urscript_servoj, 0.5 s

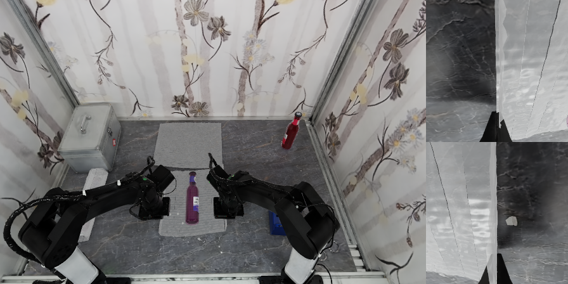R joints 38 99 59 -46 -4 38, 230 -103 26, 0 10 -99, 1 -99 -10, 2. L joints -34 96 55 -45 5 -37, 231 131 27, 1 -10 -99, 2 -99 10, 2. Camera -120 -48 891, 63 -1 -78, -1 -100 1
servoj([0.6662, 1.7321, 1.0362, -0.7982, -0.0778, 0.6594]) # right
rq_move(249) # right
servoj([-0.5962, 1.6731, 0.9640, -0.7914, 0.0929, -0.6453]) # left
rq_move(251) # left

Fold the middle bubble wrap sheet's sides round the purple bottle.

servoj([0.7855, 1.8044, 1.3271, -1.0751, -0.0046, 0.7721]) # right
rq_move(255) # right
servoj([-0.4867, 1.6006, 0.8221, -0.6244, 0.2884, -0.5630]) # left
rq_move(255) # left
